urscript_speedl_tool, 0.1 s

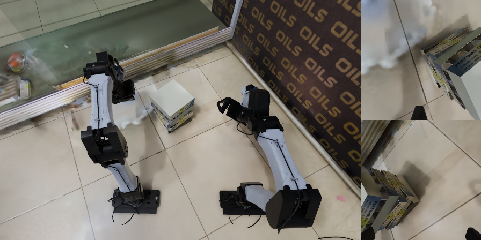R 205 719 447, -36 66 66, 82 56 -11, 95. L -201 711 493, 30 92 25, 93 -34 16, 0. Camera 927, 1 88 48, 100 -1 0

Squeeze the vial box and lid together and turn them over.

speedl(in_tool([-0.064, -0.068, 0.073, 0.57, 0.21, 0.40]), a=5) # right
rq_move(0) # right
speedl(in_tool([0.068, 0.015, 0.089, -0.28, -0.20, -0.28]), a=5) # left
rq_move(254) # left
